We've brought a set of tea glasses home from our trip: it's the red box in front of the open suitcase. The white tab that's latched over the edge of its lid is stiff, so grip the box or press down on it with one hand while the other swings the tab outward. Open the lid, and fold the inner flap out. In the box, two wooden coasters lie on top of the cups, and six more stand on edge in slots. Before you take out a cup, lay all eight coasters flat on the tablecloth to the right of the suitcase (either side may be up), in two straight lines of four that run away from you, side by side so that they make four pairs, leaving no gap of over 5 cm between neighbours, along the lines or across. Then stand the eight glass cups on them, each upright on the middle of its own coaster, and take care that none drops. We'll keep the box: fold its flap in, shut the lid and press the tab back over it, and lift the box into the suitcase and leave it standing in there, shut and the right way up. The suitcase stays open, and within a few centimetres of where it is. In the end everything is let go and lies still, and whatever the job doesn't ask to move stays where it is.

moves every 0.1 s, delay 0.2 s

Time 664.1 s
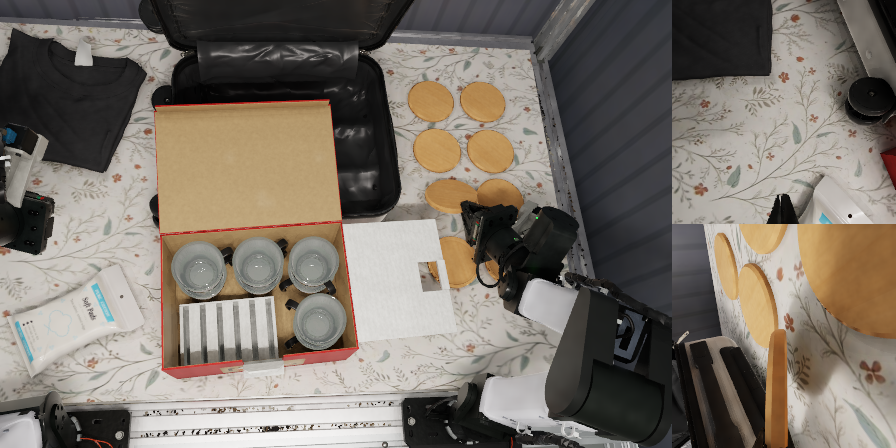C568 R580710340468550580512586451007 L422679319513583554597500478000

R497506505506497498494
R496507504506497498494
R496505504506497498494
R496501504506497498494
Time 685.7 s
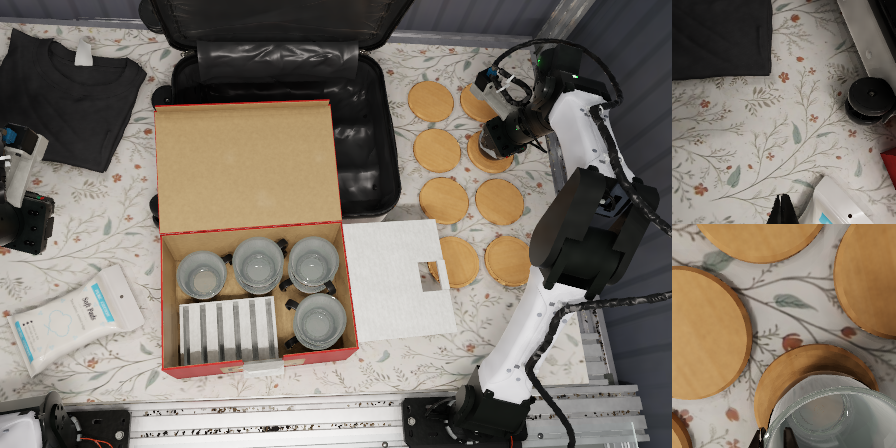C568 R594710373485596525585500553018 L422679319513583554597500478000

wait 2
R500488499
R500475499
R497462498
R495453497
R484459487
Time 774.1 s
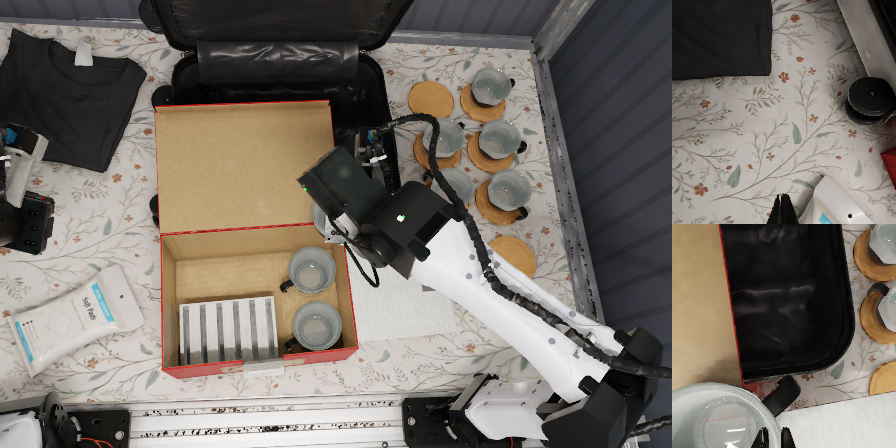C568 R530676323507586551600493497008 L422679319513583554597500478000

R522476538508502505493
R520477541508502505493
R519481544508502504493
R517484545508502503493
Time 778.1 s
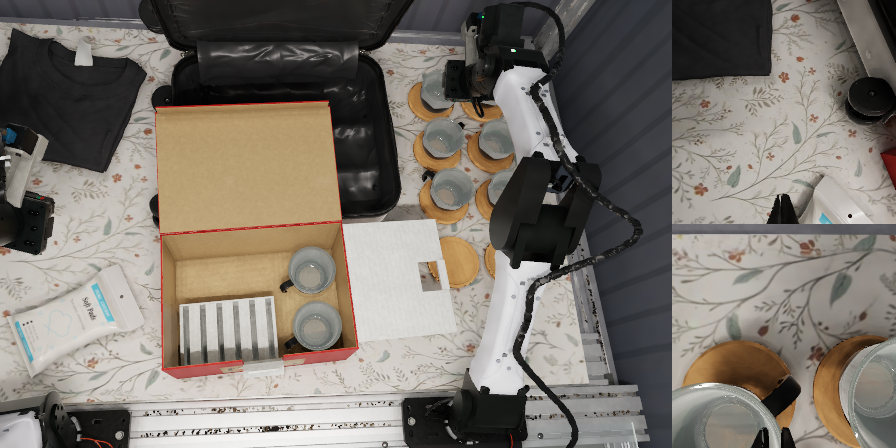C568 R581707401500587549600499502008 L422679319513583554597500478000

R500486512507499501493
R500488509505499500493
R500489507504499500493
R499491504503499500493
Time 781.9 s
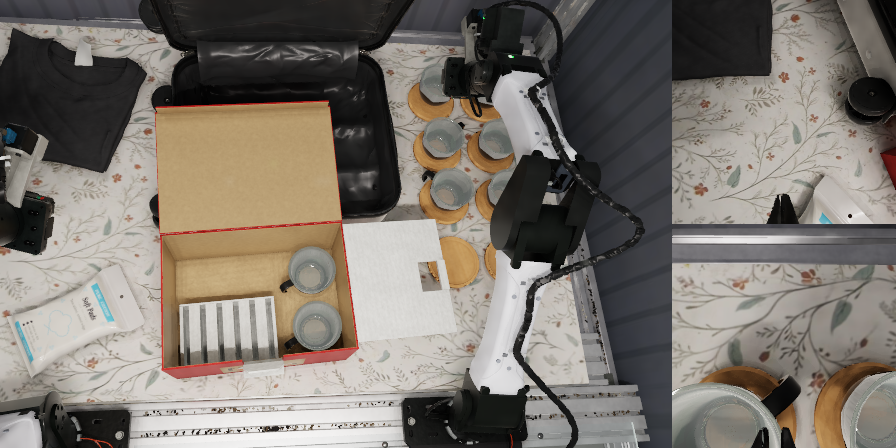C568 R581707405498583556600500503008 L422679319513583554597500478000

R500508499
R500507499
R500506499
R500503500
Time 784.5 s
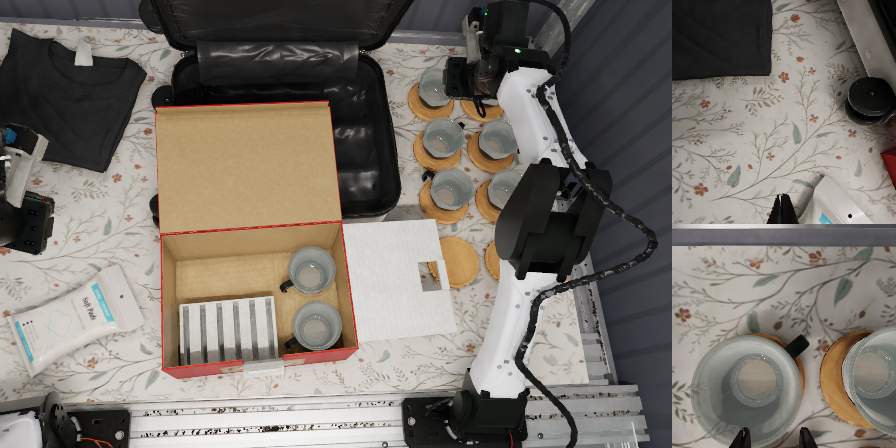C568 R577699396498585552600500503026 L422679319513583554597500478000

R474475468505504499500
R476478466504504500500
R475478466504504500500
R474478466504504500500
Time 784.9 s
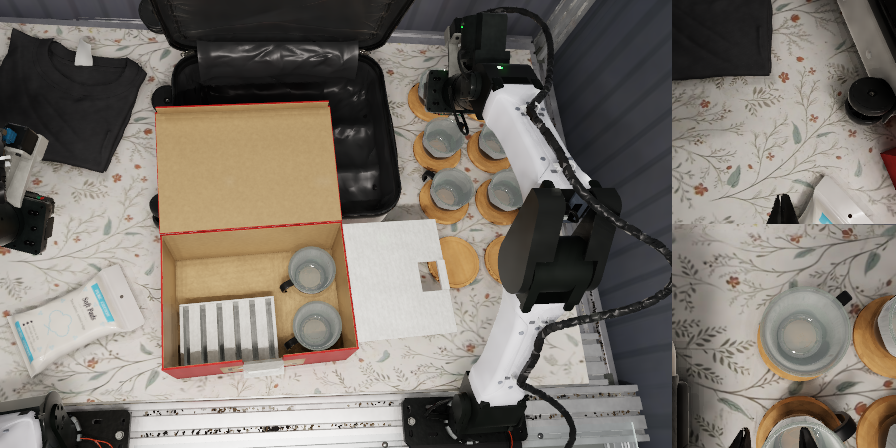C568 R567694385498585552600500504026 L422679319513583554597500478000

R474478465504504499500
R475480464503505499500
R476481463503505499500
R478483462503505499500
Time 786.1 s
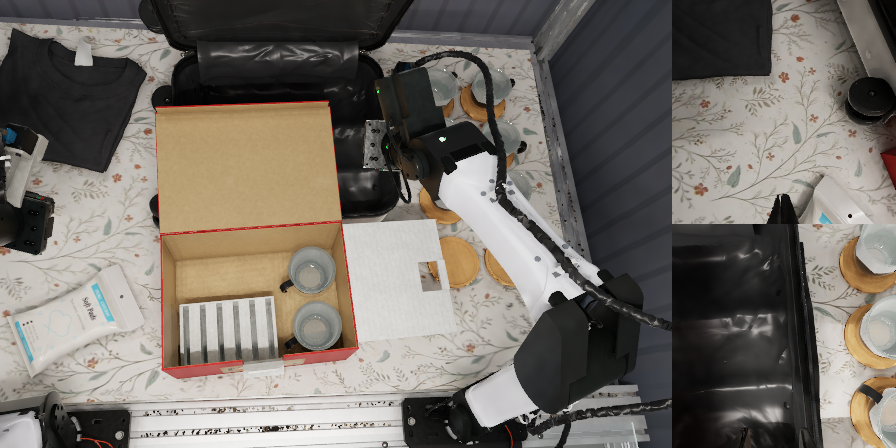C568 R539682352498583556600501502026 L422679319513583554597500478000

R484498457500507498500
R485499459500507497500
R485501459500508497500
R486503458500508497500
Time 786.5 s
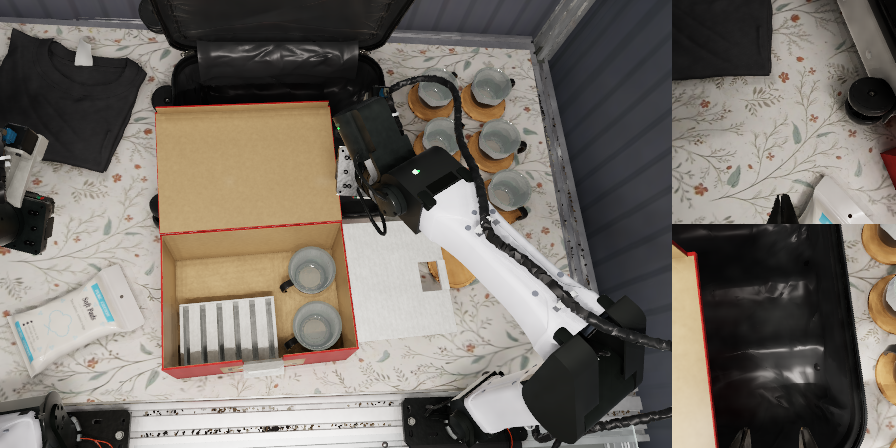C568 R530680340498583556600502501026 L422679319513583554597500478000

R488504459500508497500
R489505460501509497500
R489506461501509497500
R489507462502509496500
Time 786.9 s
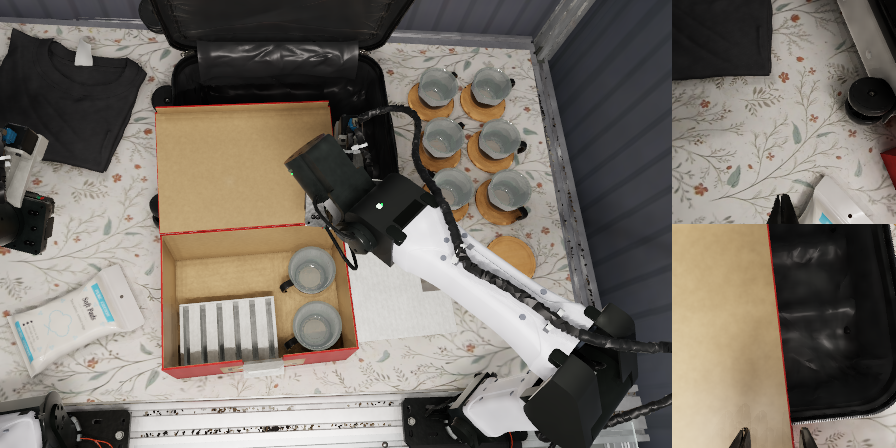C568 R520681328498584555600502500026 L422679319513583554597500478000

R498506474502508496500
R499507479502508495500
R500508482502508495500
R497507481502507495500
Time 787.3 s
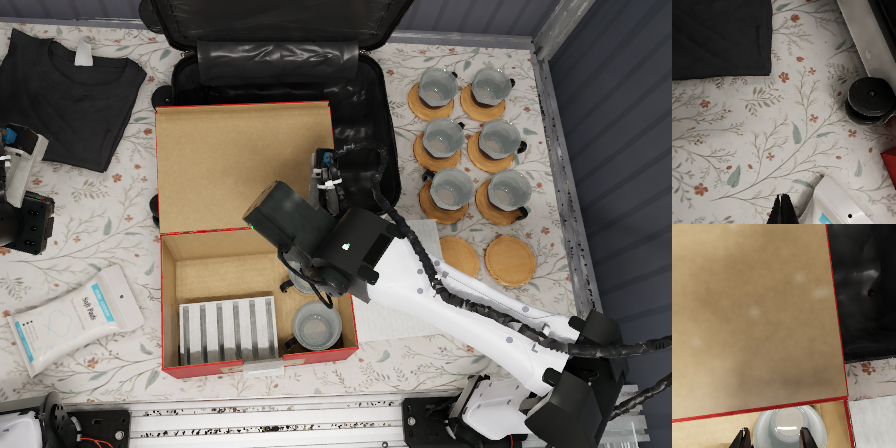C568 R512681317499584555600503498026 L422679319513583554597500478000

R498504485502505495500
R501501489503505496500
R503500491503505496500
R503501490503504495500
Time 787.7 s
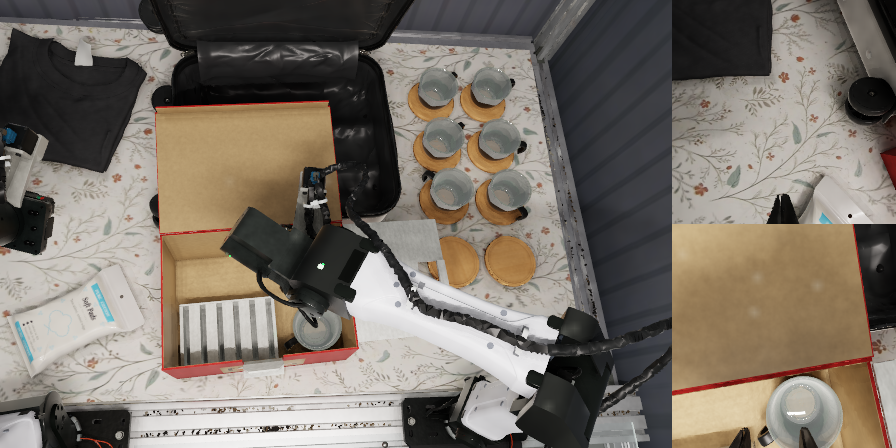C568 R508684312501584554600503494026 L422679319513583554597500478000

R502501491503503495500
R504501492503503495500
R505501493503503495500
R504501493503503495500
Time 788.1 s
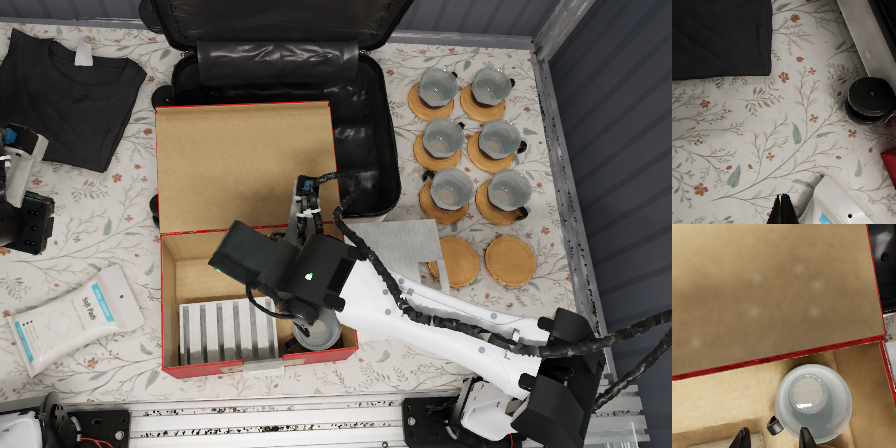C568 R506684309501584554600503493026 L422679319513583554597500478000

R504501494503503494500
R506500496503502494500
R508500498503502494500
R510499499503502495500
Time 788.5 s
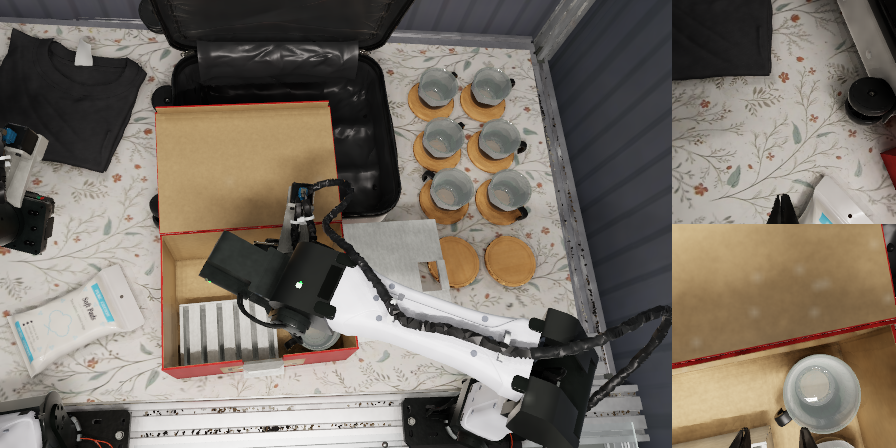C568 R504685307501584554600504492026 L422679319513583554597500478000

R510499500503502495500
R510499500504501495500
R509499500503501494500
R509499500503501495500
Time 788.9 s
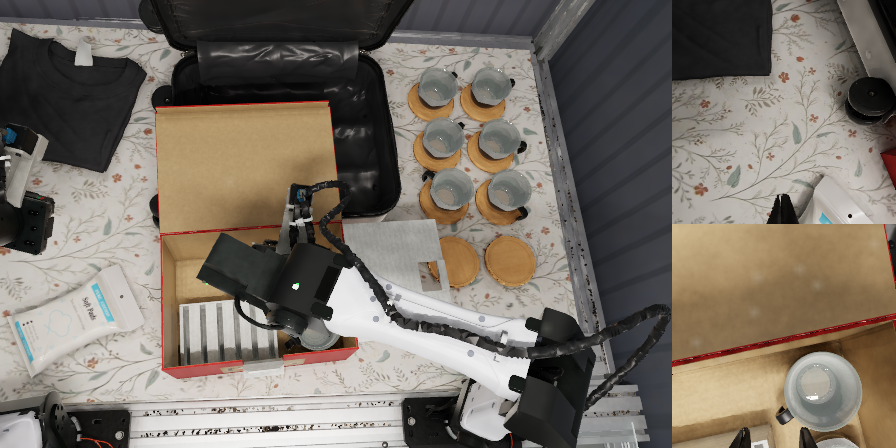C568 R504685306502584554600503491026 L422679319513583554597500478000

R507500499502501496500
R504501500
R503501500
R501502500
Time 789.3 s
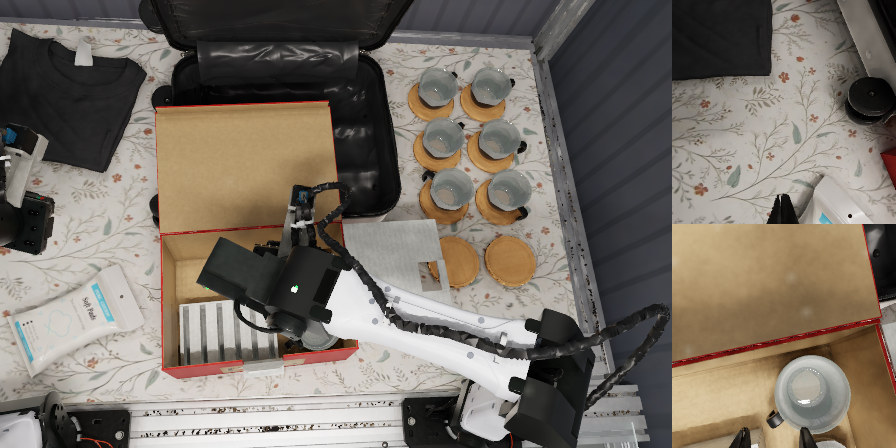C568 R506684306506582556600500490026 L422679319513583554597500478000

R501502499
R501502499
R501502499
R501502499
R500502499
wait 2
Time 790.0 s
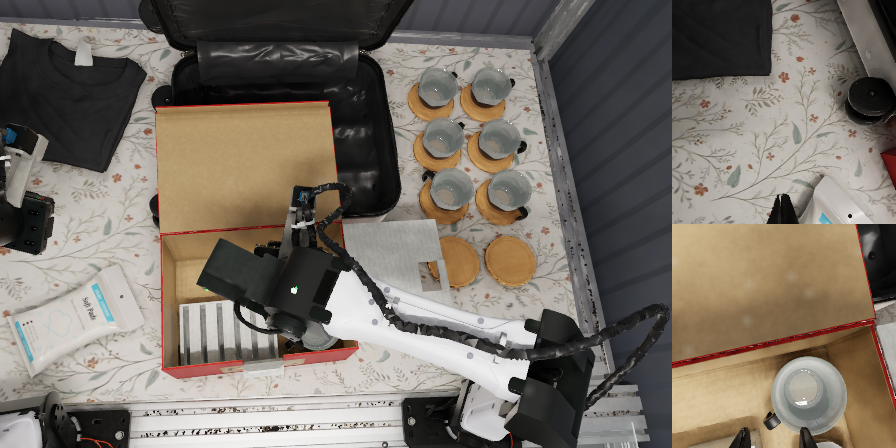C568 R506684306506582557599499490026 L422679319513583554597500478000

hold
R501512509
R503522518
R502534519
R499538517
R493526510500498503500
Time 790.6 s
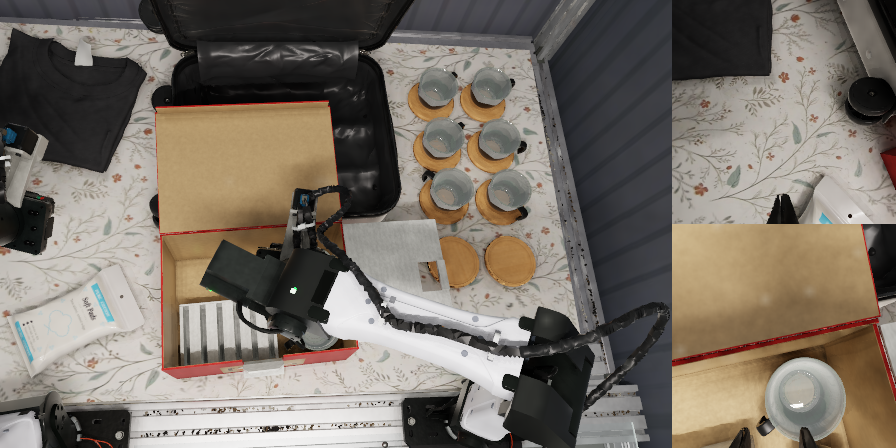C568 R508689308509582556599497490026 L422679319513583554597500478000

R491522508501498505500
R489518507501499506500
R492521505500499505500
R492516504500499504500
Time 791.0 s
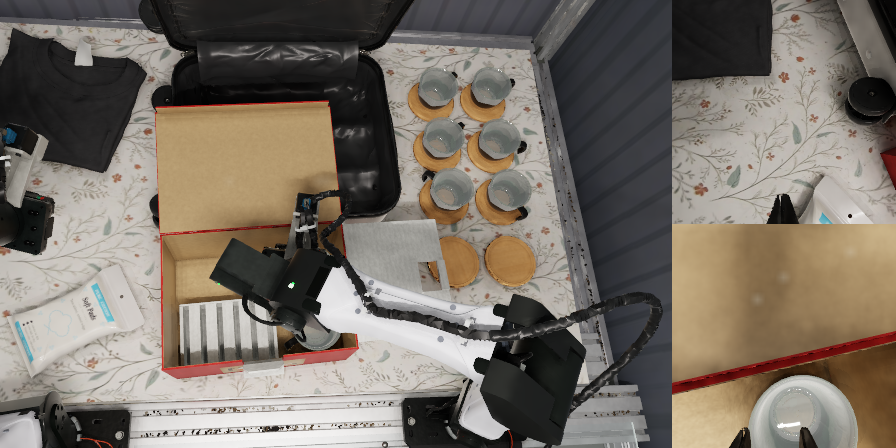C568 R509699310510582556599496489026 L422679319513583554597500478000

R492514504500499504500
R492511504500499504500
R494511504500499503500
R495511503
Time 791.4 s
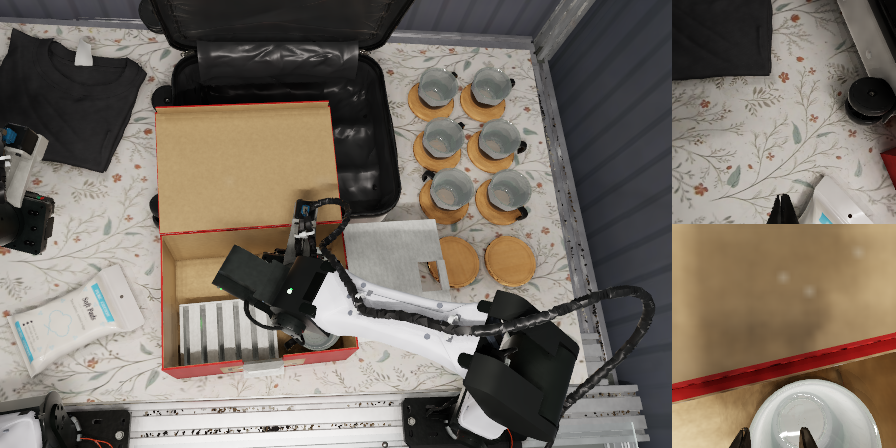C568 R509704310509582557599497489026 L422679319513583554597500478000

R495510503
R495510503
R496509503
R496507503
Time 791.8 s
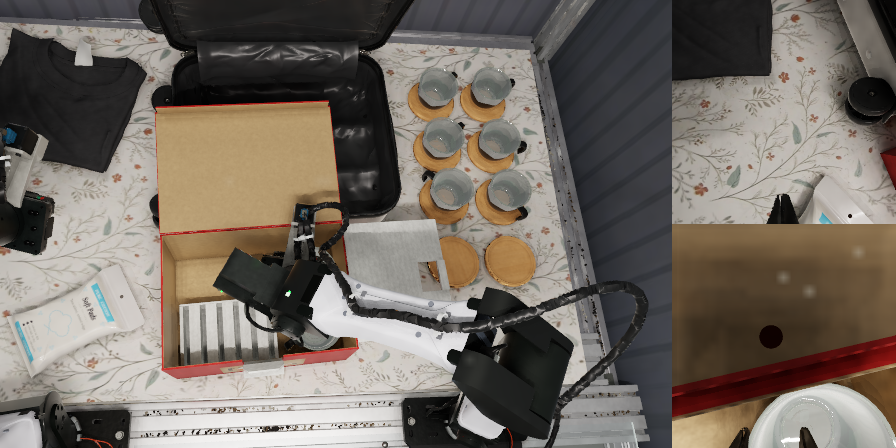C568 R509708311508582557599497489026 L422679319513583554597500478000

R496504503
R496502503
R497501503
R498501503
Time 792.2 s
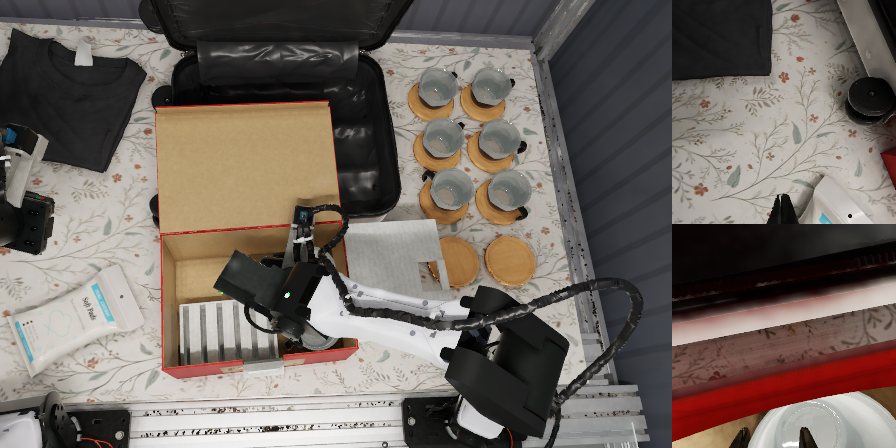C568 R508709311508582557599498489026 L422679319513583554597500478000

R498501502
R498502500
R499502500
hold
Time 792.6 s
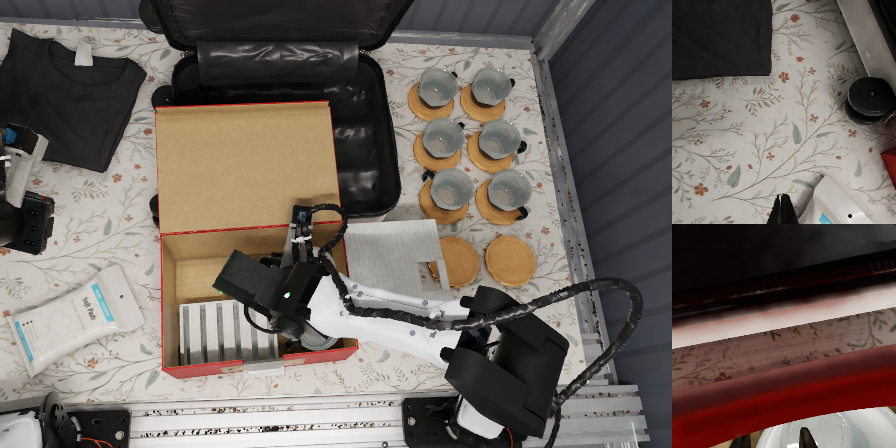C568 R507709311507582558600499490026 L422679319513583554597500478000

hold
hold
hold
hold
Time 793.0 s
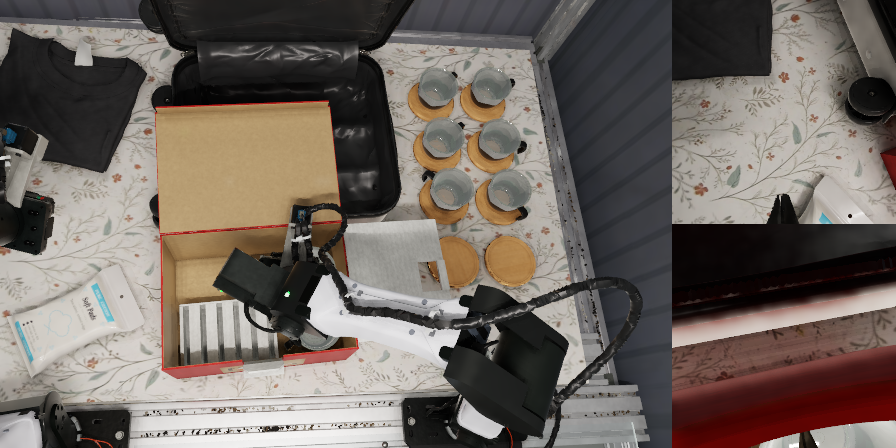C568 R507710311506582557600499491026 L422679319513583554597500478000

R500500500500500500474
R500500500500500500474
R500500500500500500489
R501500499500500499491
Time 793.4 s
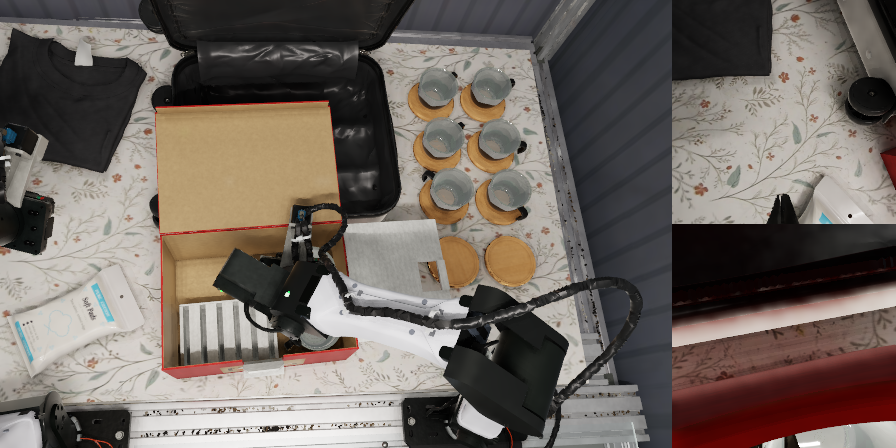C568 R507710311506582557600499491011 L422679319513583554597500478000

R501500499500500499491
R501500500500500500491
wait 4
R501485499
R500471499
R499457500
R496444502
R495437502502500503491
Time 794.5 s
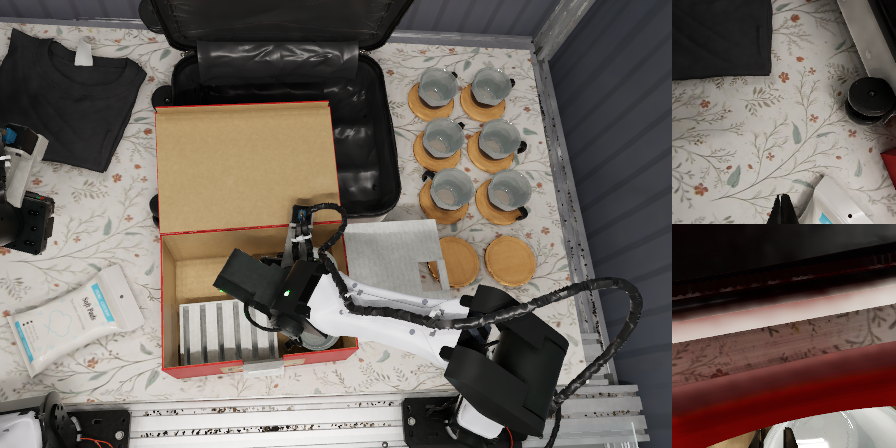C568 R508709310508583555600496491010 L422679319513583554597500478000

R498438501
R502441499
R504443498
R506442498
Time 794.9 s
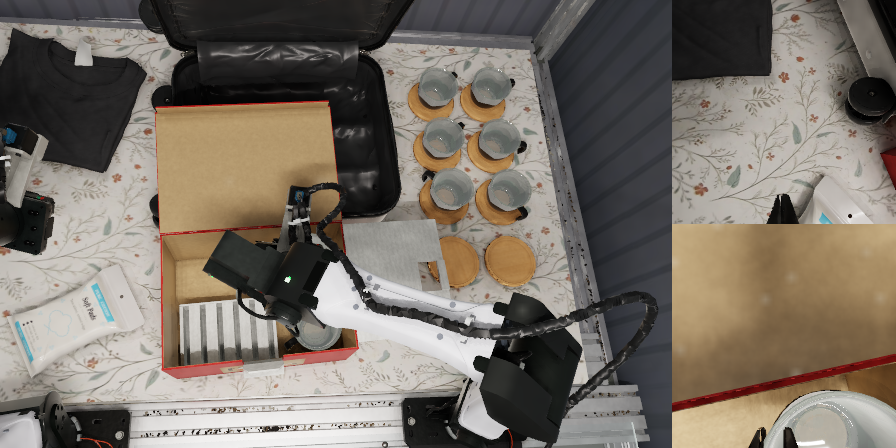C568 R506694311507583556600498491010 L422679319513583554597500478000

R506441498501501502491
R511441498
R517443498
R529451499
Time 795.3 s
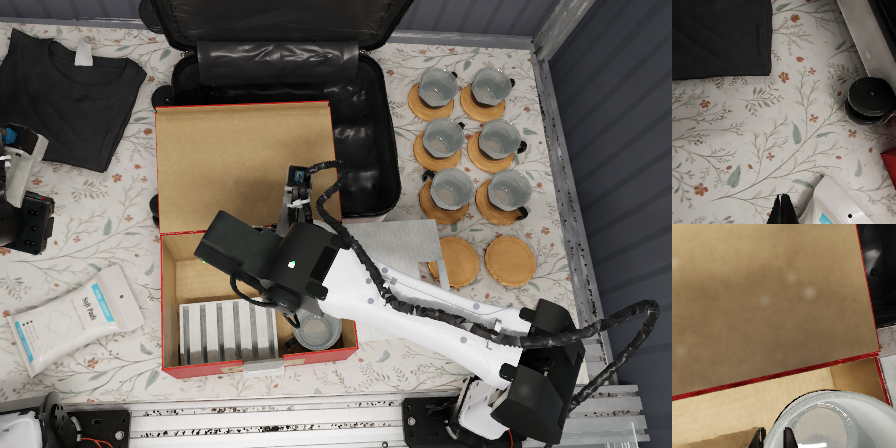C568 R505680312507583556600498491010 L422679319513583554597500478000

R538458501500500501491
R545469502
R546478502501500501491
R545490501
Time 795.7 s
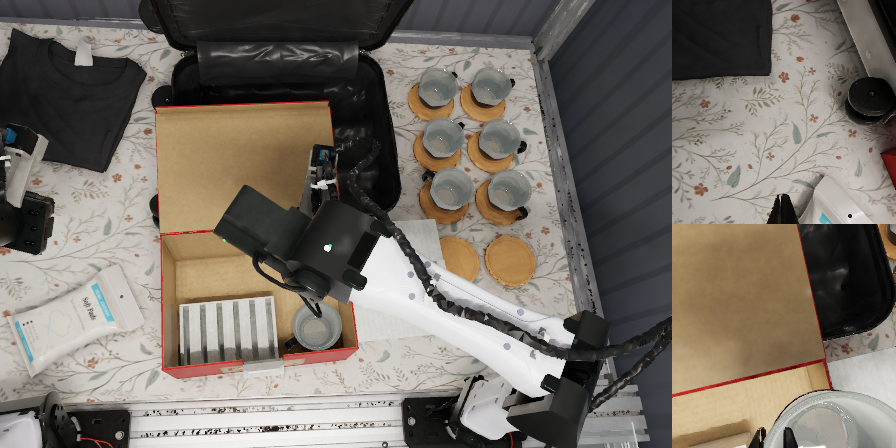C568 R513669313508583555599498489010 L422679319513583554597500478000

R542496502
R539499504
R535499507503498504490
R533499508504498504490
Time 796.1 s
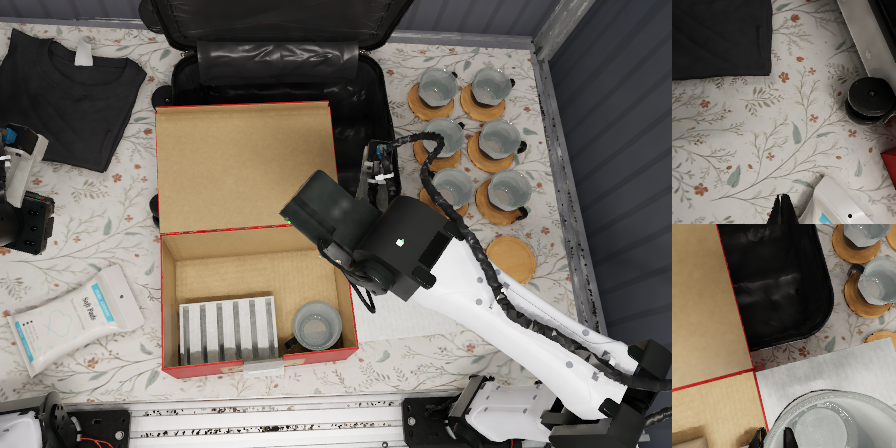C568 R530668313512584553599495487010 L422679319513583554597500478000

R531499509504498504490
R531500510505497504490
R531500510505496505490
R531500511505496505490
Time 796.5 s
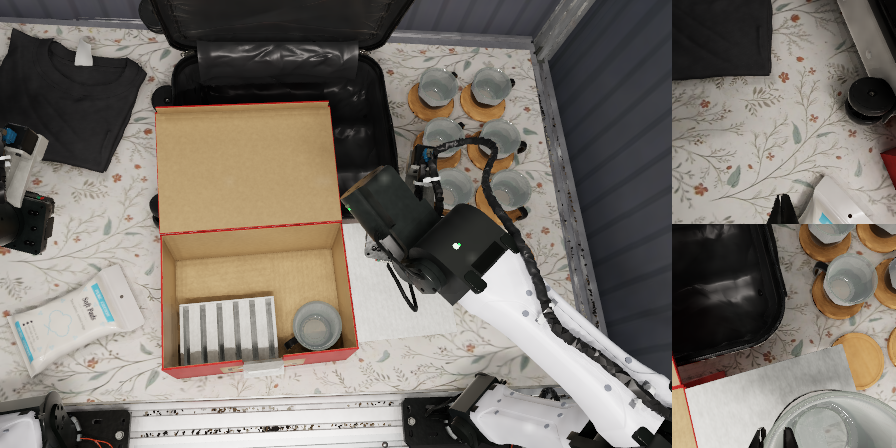C568 R545672315513585551599494484010 L422679319513583554597500478000

R529499512506496504491
R528500513506495504490
R528500513506495504490
R529499514507495504490
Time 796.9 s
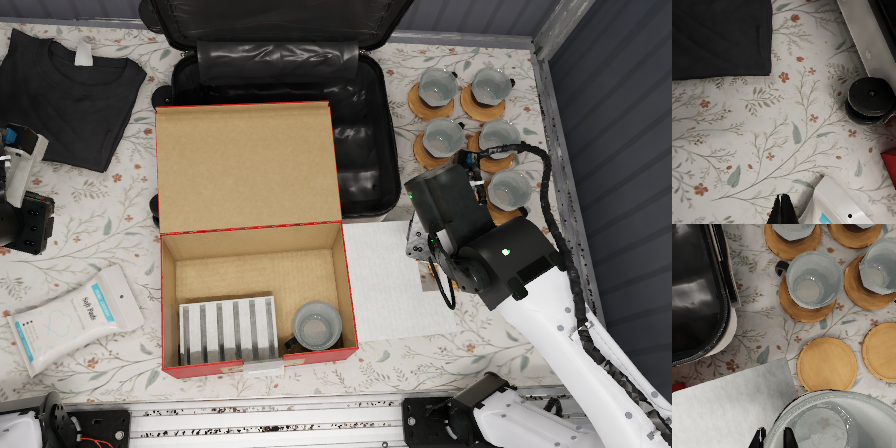C568 R559676316514586550598495482010 L422679319513583554597500478000

R528498515508494503490
R528498516508493503491
R528498517508493503490
R528498519509493502490
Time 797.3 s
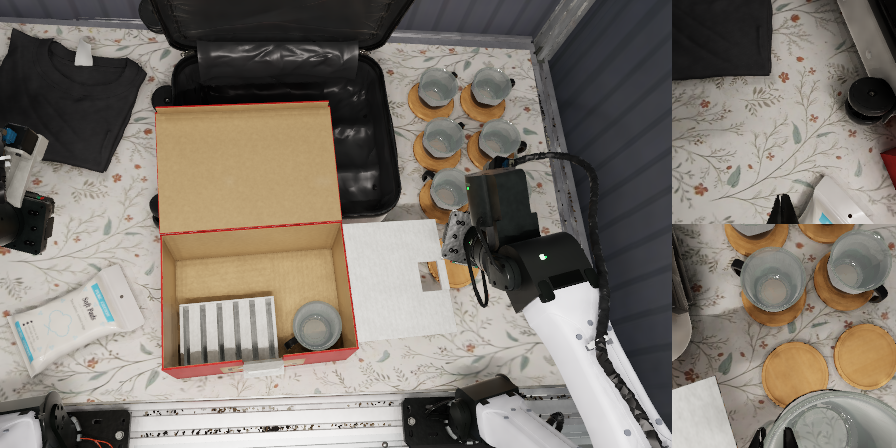C568 R572681317514587548598496480010 L422679319513583554597500478000

R528498519509493502490
R528498520510493501490
R530499521510493501490
R529503521510492500490
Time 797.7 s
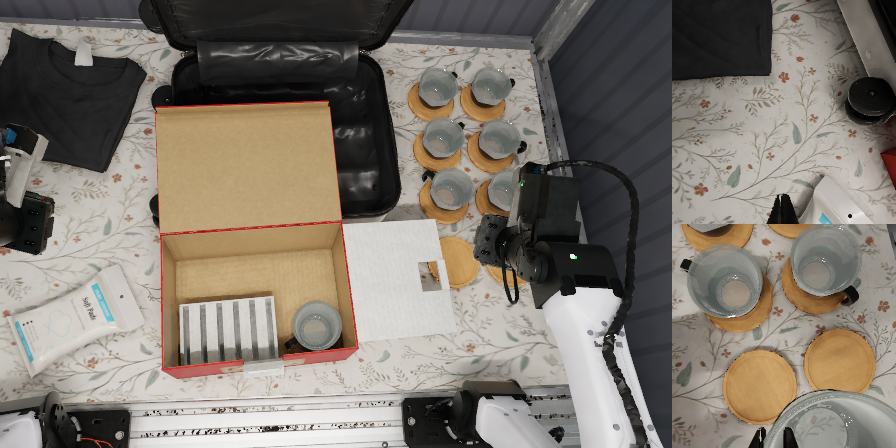C568 R585686318513587547598497479010 L422679319513583554597500478000

R529506521510492500490
R517511519510491500490
R506511519511492499491
R499510518511492499490
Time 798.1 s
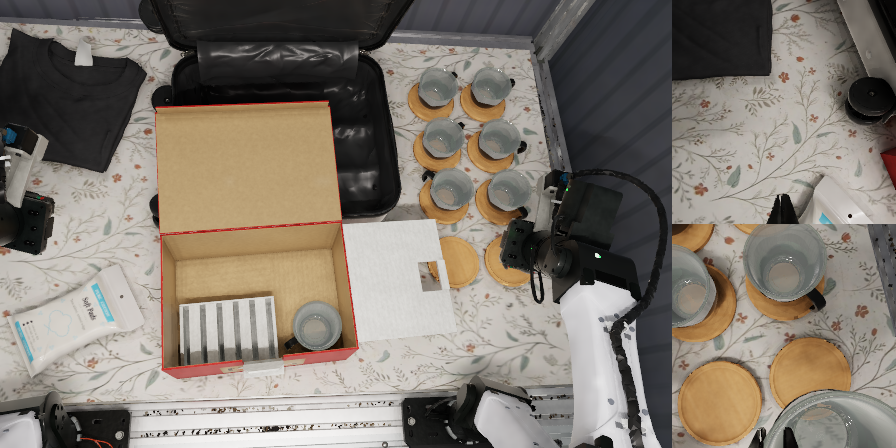C568 R597693318511588547598499479010 L422679319513583554597500478000

R498499519511494499490
R501495520511496498491
R501495520511497498491
R501498517510497499490
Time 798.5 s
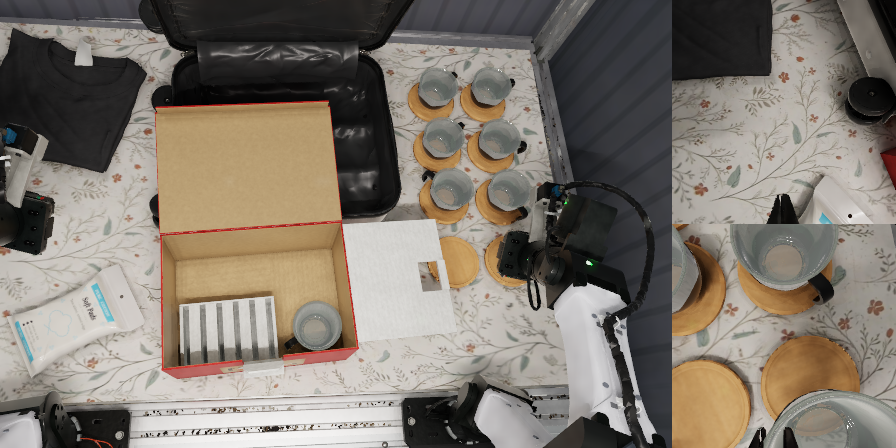C568 R597700318508588548599500483010 L422679319513583554597500478000

R500498516509498499490
R501495517509498499490
R501494517509498499490
R502495516509498499490
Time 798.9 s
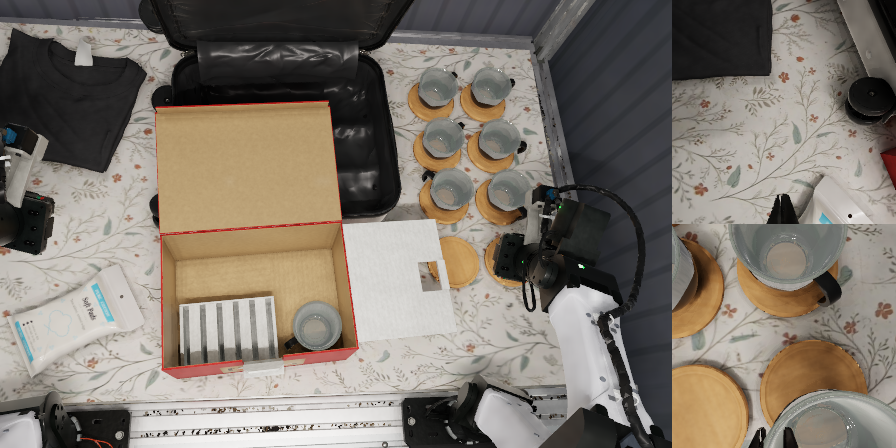C568 R597704318508587549599500484010 L422679319513583554597500478000

R501495515508498499490
R500492515508498499490
R501489516508498499490
R501487516508498499490
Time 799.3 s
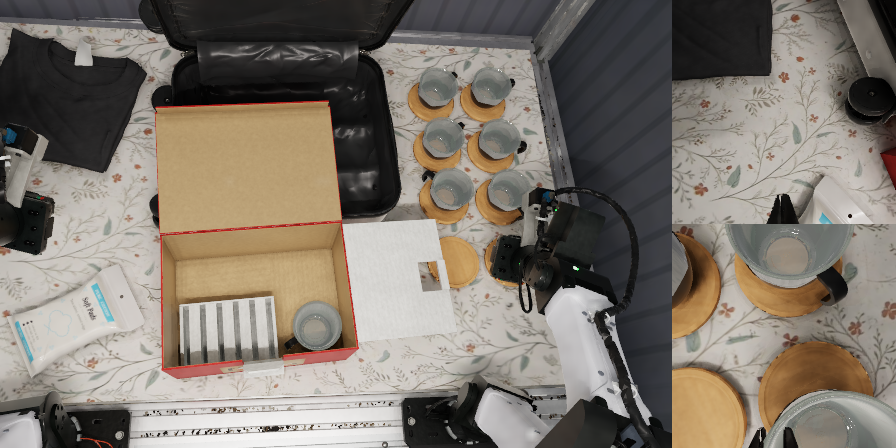C568 R597707319508587549599499485010 L422679319513583554597500478000

R501488515508499499490
R500488514508499499490
R501487514508499499490
R501489512507499500491
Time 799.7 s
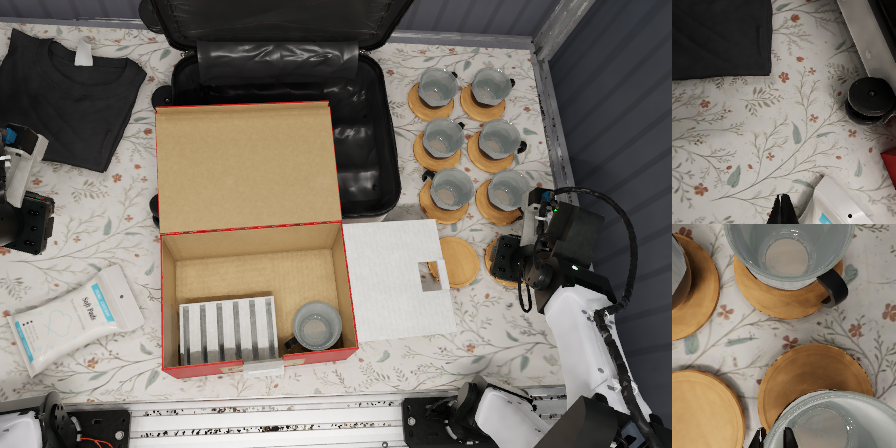C568 R597707319508586550599499485010 L422679319513583554597500478000

R500491509505499500490
R500492506504499500490
R500494504
R501495502
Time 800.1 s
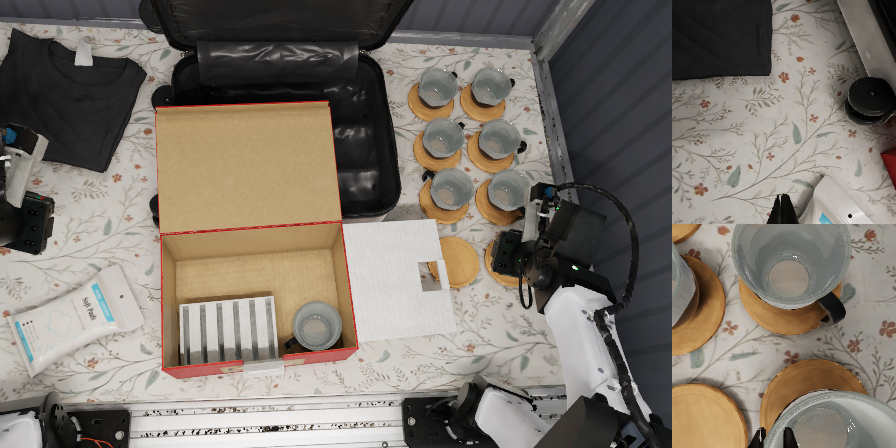C568 R597705322508584554599500485010 L422679319513583554597500478000

R501496502
R501497501
R500498501
R500498501
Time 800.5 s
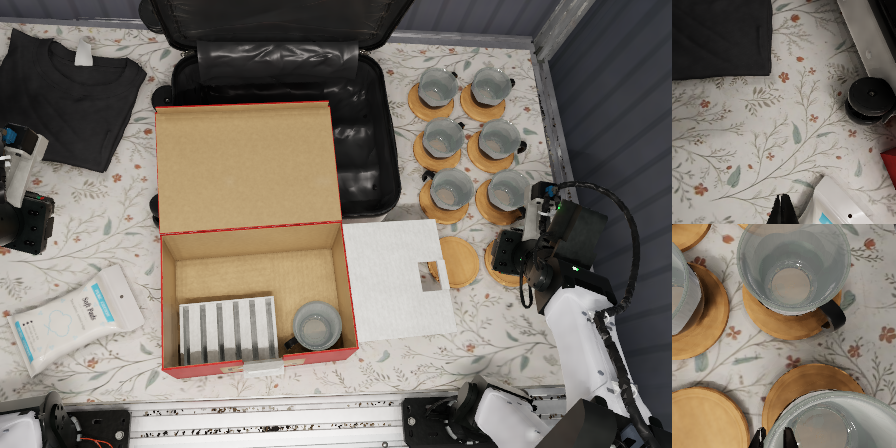C568 R597704322508583555599500486010 L422679319513583554597500478000

R501498501
R501498501
hold
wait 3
R501507499
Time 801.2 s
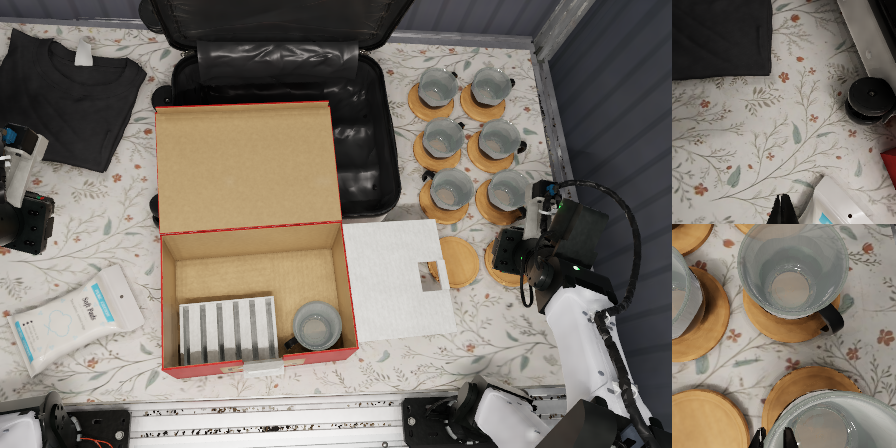C568 R597704323508583556599500486010 L422679319513583554597500478000

R502511500
R502515500
R501519499
R500521496
R499521496
R499520496
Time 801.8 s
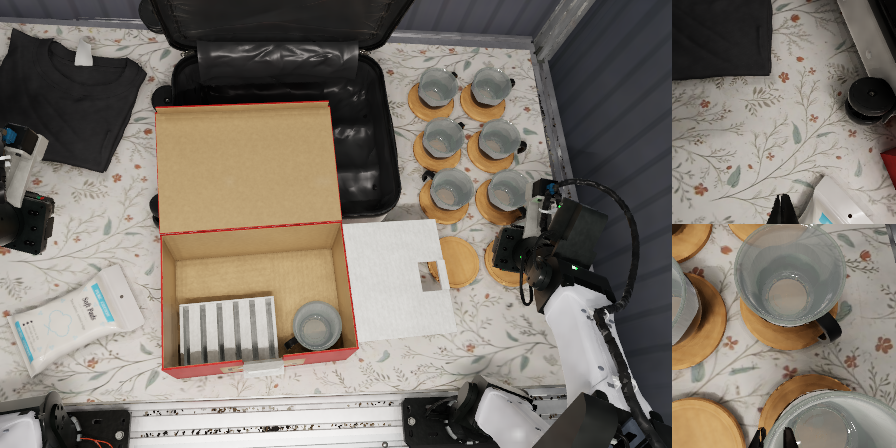C568 R598705324508582557599499486010 L422679319513583554597500478000

R498520496
R498519495
R498516495
R498513495
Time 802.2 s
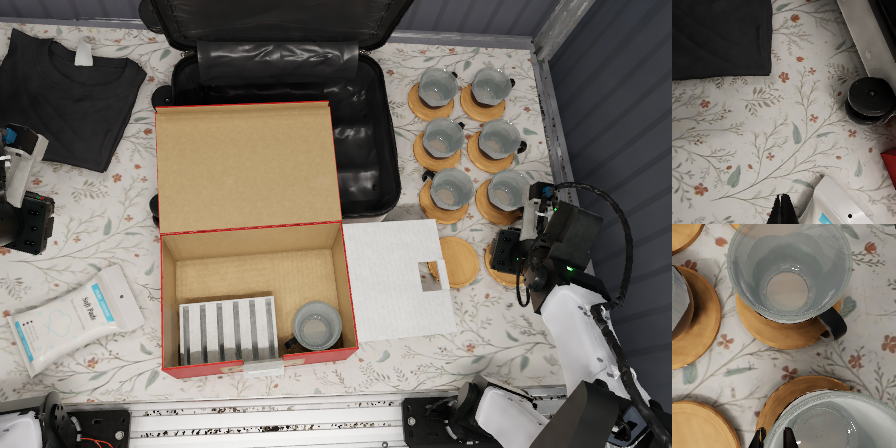C568 R598708324509582557599499486010 L422679319513583554597500478000

R498512495
R498513494497500501491
R498513494497500501491
R498511494497500501491
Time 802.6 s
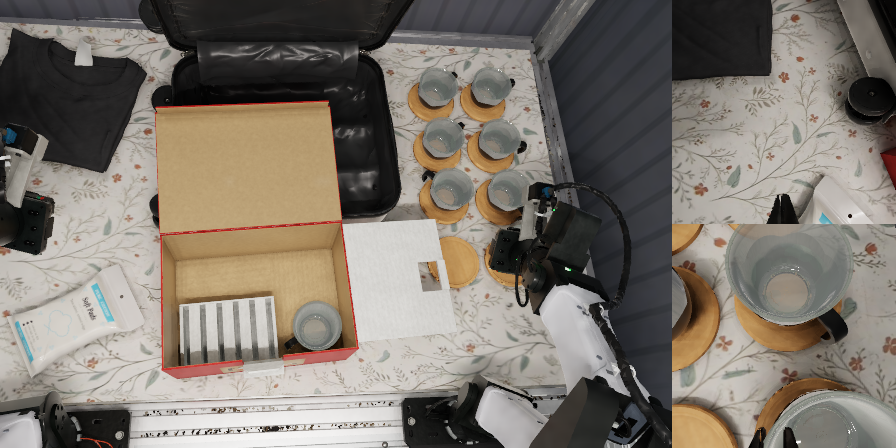C568 R598708325509581558599499486010 L422679319513583554597500478000

R499506496
R500502499
hold
hold
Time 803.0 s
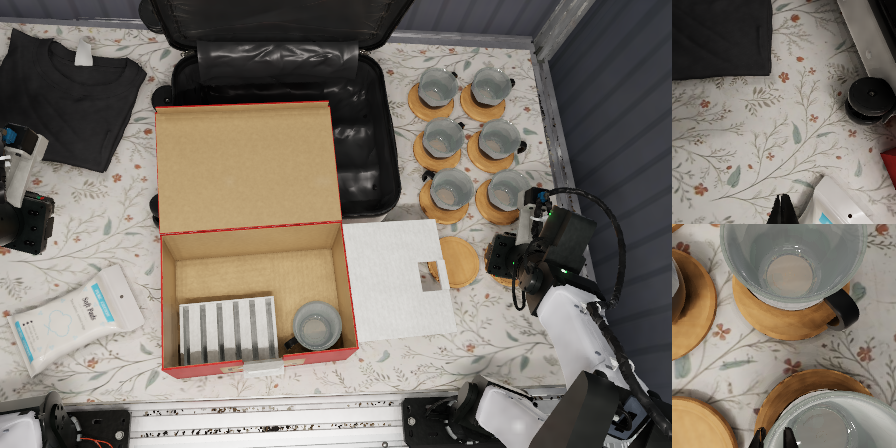C568 R598711323508583555599500486010 L422679319513583554597500478000

hold
hold
R500501499500500500518
R500500500500500500518
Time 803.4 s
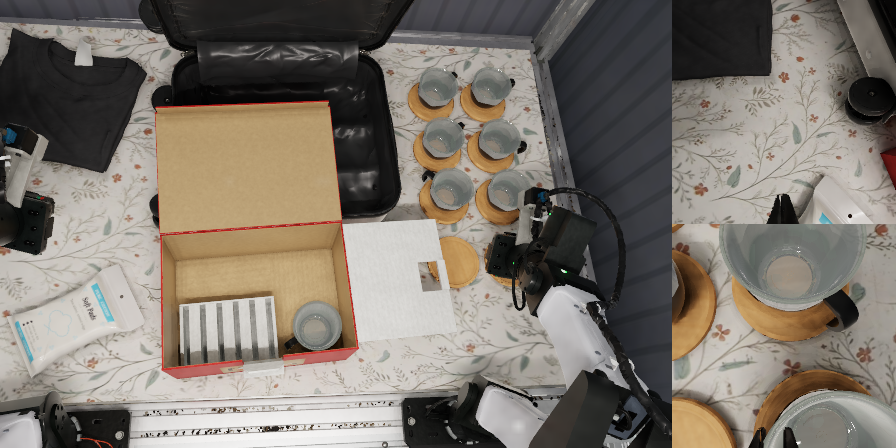C568 R598711323508583556599500486010 L422679319513583554597500478000

R500500500500500500515
R499501499
R499501498
R499501498
